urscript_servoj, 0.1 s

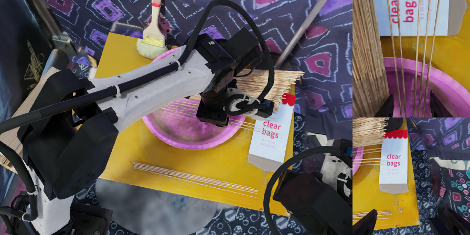R joints 58 61 45 -56 32 57, 188 -178 128, 58 -6 -81, -9 -100 1, 91. L joints -39 122 95 -54 15 55, 316 -5 52, -4 -30 -95, -99 10 1, 46. Camera 85 60 675, 31 6 -95, 20 -98 0
servoj([1.0049, 1.0669, 0.7812, -0.9782, 0.5526, 1.0033]) # right
rq_move(2) # right
servoj([-0.6841, 2.1218, 1.6547, -0.9463, 0.2662, 0.9663]) # left
rq_move(127) # left

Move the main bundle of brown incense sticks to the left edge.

rq_move(0) # right
servoj([-0.6850, 2.1327, 1.6516, -0.9448, 0.2627, 0.9659]) # left
